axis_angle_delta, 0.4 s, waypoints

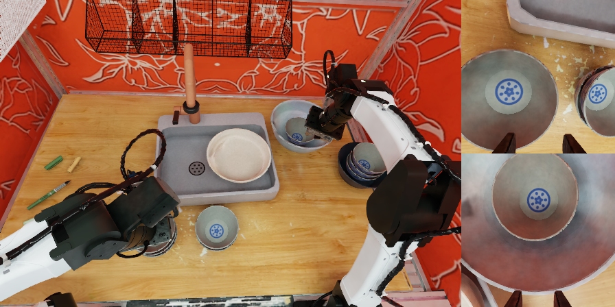R 460 -300 145, 31 6 -95, -35 -92 -17, 26. L 178 120 152, 32 -14 -94, 17 -96 20, 38. Camera 0 0 717, 56 -7 -83, -3 -100 7

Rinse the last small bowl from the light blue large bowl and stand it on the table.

right position: 3.9 -4.2 -1.4; rotation: 0.52 0.65 -0.55 2.4; gripper: 2.6
left position: -1.5 -5.4 -1.1; rotation: -0.24 0.10 0.97 15.0; gripper: 3.8
